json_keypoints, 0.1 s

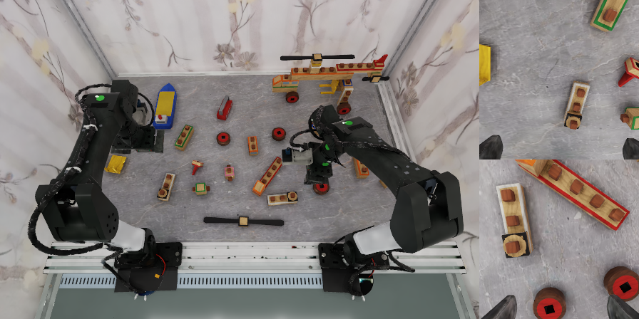R 241 -178 102, 2 27 -96, 100 -3 1, 77. L 280 313 169, 11 1 -99, 2 -100 -1, 96. Camera -127 9 879, 47 2 -88, 1 -100 -2
{"right": {"points": [238.3, -210.3, 217.6, 192.3, -176.4, 101.5, 289.2, -179.0, 102.8]}, "left": {"points": [266.1, 312.0, 288.7, 280.9, 255.1, 169.1, 278.4, 371.1, 169.9]}}

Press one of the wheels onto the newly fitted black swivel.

{"right": {"points": [263.2, -219.5, 217.9, 217.6, -185.8, 101.5, 315.2, -190.0, 103.0]}, "left": {"points": [266.0, 312.0, 288.9, 280.8, 255.2, 169.2, 278.3, 371.1, 170.1]}}
